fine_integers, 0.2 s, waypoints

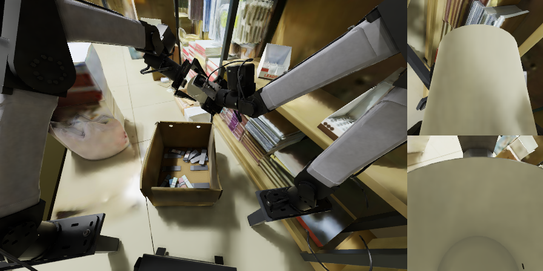R 399 -108 -18, 83 38 -40, 55 -51 66, 84. L 383 -72 20, -22 -84 -49, 54 -52 66, 90. Camera -68 2 277, 64 -16 -75, -15 -98 8
39876,-10808,-1814,20170,14249,15950,8415,38269,-7203,2002,20802,4849,-5848,9048

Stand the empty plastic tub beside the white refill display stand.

39851,-10989,-1603,20183,14201,15975,4335,39239,-3955,2821,20902,4982,-6247,9196
